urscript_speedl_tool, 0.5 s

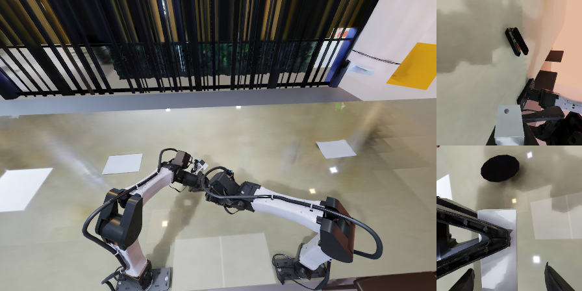R -23 708 343, -43 81 41, 87 49 -6, 64. L -35 707 385, 86 51 -8, 50 -86 -10, 19. Camera 861, 0 74 68, 100 0 0

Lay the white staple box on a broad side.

speedl(in_tool([0.004, -0.019, -0.012, 0.05, 0.01, 0.00]), a=5) # right
rq_move(78) # right
speedl(in_tool([0.000, 0.001, 0.000, -0.01, 0.00, 0.00]), a=5) # left
rq_move(222) # left
